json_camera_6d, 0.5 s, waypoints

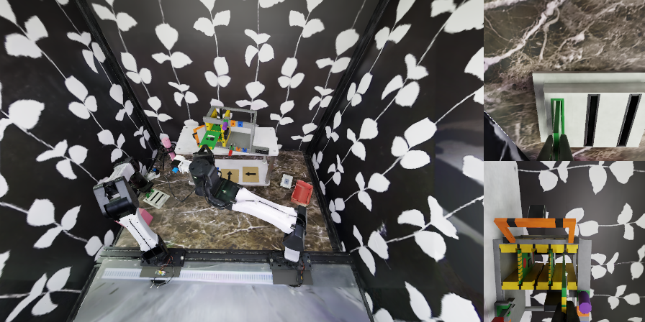R -141 -50 615, -13 -76 63, 3 -64 -77, 3. L -550 179 944, -2 63 78, 91 34 -25, 3. Camera 908, 2 -64 -77
{"right": {"position": [-0.141, -0.050, 0.615], "rotation": [-0.991, 0.085, -0.104, 0.025, -0.641, -0.768], "gripper": 0.003}, "left": {"position": [-0.550, 0.179, 0.944], "rotation": [0.417, -0.704, 0.575, 0.909, 0.336, -0.248], "gripper": 0.003}}

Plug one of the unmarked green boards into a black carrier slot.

{"right": {"position": [-0.112, -0.011, 0.580], "rotation": [-0.937, 0.151, -0.314, 0.156, -0.624, -0.765], "gripper": 0.000}, "left": {"position": [-0.549, 0.180, 0.946], "rotation": [0.410, -0.710, 0.573, 0.912, 0.329, -0.245], "gripper": 0.018}}
